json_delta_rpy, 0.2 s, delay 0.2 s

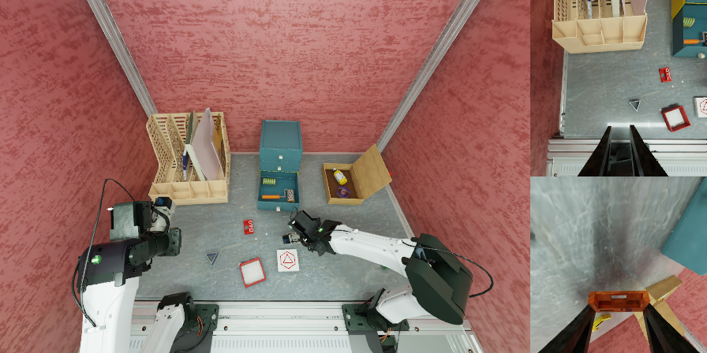R 275 -138 51, 53 -19 -83, 85 20 49, 59. L 177 321 234, 50 0 -86, 0 -100 0, 26. Camera -47 59 799, 63 -1 -78, 0 -100 1

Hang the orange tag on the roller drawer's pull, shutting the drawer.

{"right": {"position": {"x": 1.6, "y": 3.7, "z": 0.8}, "rotation": {"roll": 5.1, "pitch": -3.5, "yaw": -4.8}, "grip": 0.19}, "left": {"grip": 0.28}}
